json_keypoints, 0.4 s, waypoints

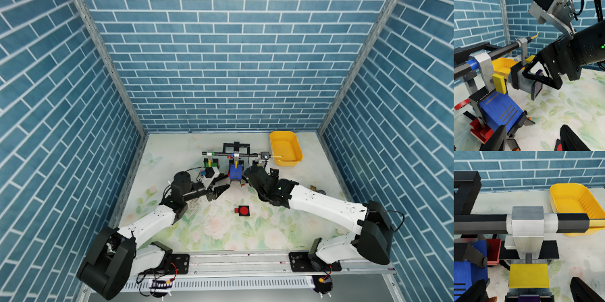R 320 -98 200, 86 -8 -50, -8 -100 2, 84. L 264 59 206, 40 -91 -13, -91 -41 0, 54. Camera -127 61 877, 64 -2 -77, -2 -100 1
{"right": {"points": [216.7, -88.2, 260.4, 324.1, -45.9, 199.0, 316.0, -149.3, 201.3]}, "left": {"points": [215.7, 168.0, 221.3, 230.1, 44.1, 206.0, 298.0, 74.3, 206.0]}}

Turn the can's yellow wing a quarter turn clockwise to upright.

{"right": {"points": [196.9, -88.5, 275.6, 304.8, -48.1, 213.9, 295.5, -151.3, 217.1]}, "left": {"points": [215.7, 168.0, 221.4, 230.0, 44.1, 206.0, 298.1, 74.4, 205.9]}}
